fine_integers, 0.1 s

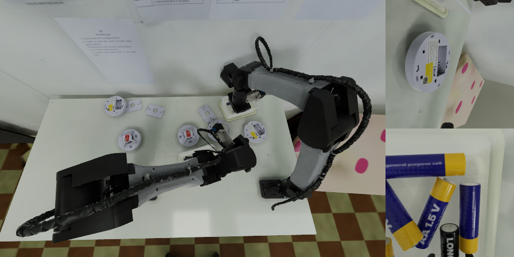R 354 -151 26, 0 -21 -98, -96 -28 6, 24. L 175 -134 120, 55 -68 -48, 28 -39 88, 0. Camera 45 73 627, 34 -1 -94, -1 -100 1
35414,-15070,2590,23855,-17692,1883,2391,17494,-13393,12029,19882,6687,4319,0

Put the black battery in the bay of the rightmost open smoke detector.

34831,-15227,1312,23599,-17450,1757,2366,17491,-13384,12014,19896,6687,4322,0
